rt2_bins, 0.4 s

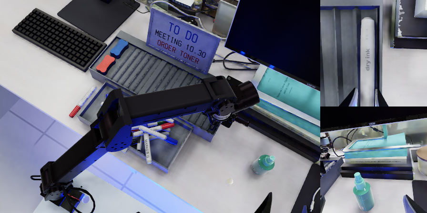R 241 -256 165, 98 19 -8, 18 -97 -17, 88. L 425 -17 74, 34 -1 -94, -5 -100 0, 20. Camera 25 -26 867, 38 21 -90, 48 -88 0

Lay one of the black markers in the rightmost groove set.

0 128 128 128 128 128 128 0 122 133 146 129 129 132 196
